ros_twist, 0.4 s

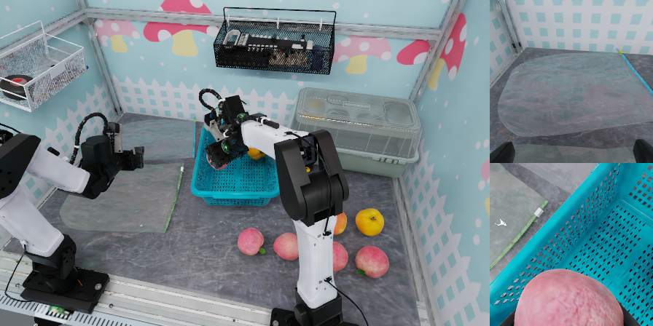R 391 6 146, 38 47 -80, 77 -64 -1, 62. L 395 317 119, 94 15 -31, 15 -99 -1, 94. Camera -242 -194 744, 71 14 -69, 19 -98 0

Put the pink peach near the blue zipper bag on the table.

right_twist: {linear: {x: -0.116, y: -0.017, z: 0.027}, angular: {x: 0.01, y: 0.00, z: 0.25}}
right_gripper: {position: 0.059}
left_twist: {linear: {x: 0.000, y: 0.000, z: 0.000}, angular: {x: 0.00, y: 0.00, z: 0.00}}
left_gripper: {position: 0.094}
